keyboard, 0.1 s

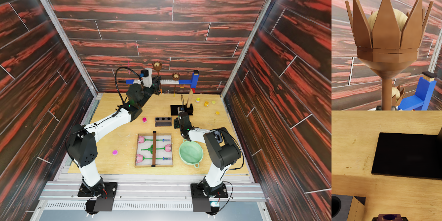R 110 776 547, -14 56 82, 99 3 15, 20. L -28 452 594, 52 -20 83, 81 -18 -55, 7. Camera 859, 2 78 63, 100 -2 0

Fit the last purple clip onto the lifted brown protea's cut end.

R> a4 r4 w1 i2 q1 x20 L> d3 f6 k1 l1 x7
